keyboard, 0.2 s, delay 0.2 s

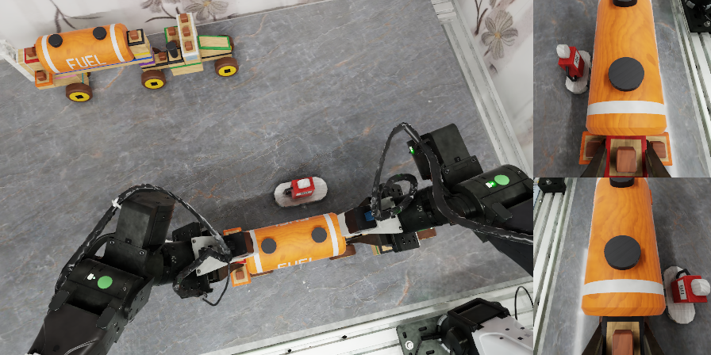R 142 625 82, -70 70 -15, -21 1 98, 31. L -54 626 41, 69 71 13, 19 -1 -98, 31. Camera 759, 0 96 27, 100 0 0

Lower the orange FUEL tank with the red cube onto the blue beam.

R> d4 f8 s1 k1 l2 x31 L> a4 f11 s4 k1 j2 x31
